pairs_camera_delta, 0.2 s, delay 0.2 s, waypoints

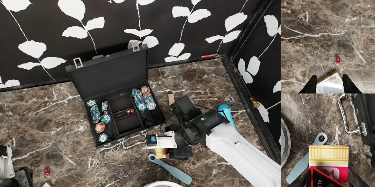R 98 190 674, -35 50 79, -6 -86 51, 62. L -367 256 594, -17 5 99, 94 -31 17, 45. Camera 766, 0 -48 -88

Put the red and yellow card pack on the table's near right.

R: position x=+53 y=+0 z=-20 rotation rx=+1.6 ry=-2.7 rz=+1.4 grip=-11 | L: position x=+0 y=+0 z=+0 rotation rx=-0.2 ry=+0.2 rz=+0.1 grip=-1
